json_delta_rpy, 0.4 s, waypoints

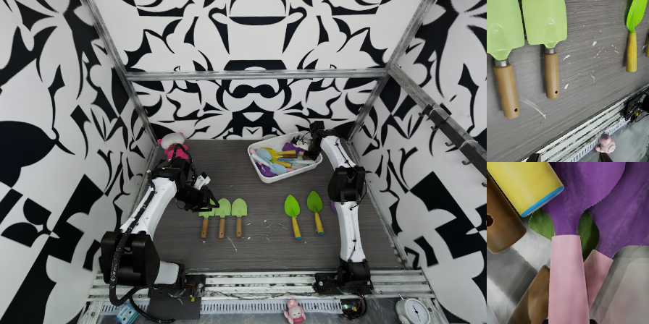R 590 -297 52, 36 -6 -93, 76 -55 33, 24. L 236 176 173, -1 -63 -77, 0 -77 63, 38. Camera -120 64 884, 63 -1 -78, -1 -100 0

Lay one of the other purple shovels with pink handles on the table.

{"right": {"position": {"x": 0.1, "y": -32.7, "z": 82.9}, "rotation": {"roll": -10.2, "pitch": -6.8, "yaw": 0.8}, "grip": 0.00}, "left": {"position": {"x": -0.1, "y": 0.1, "z": 0.1}, "rotation": {"roll": 0.0, "pitch": 0.0, "yaw": -0.1}, "grip": 0.39}}
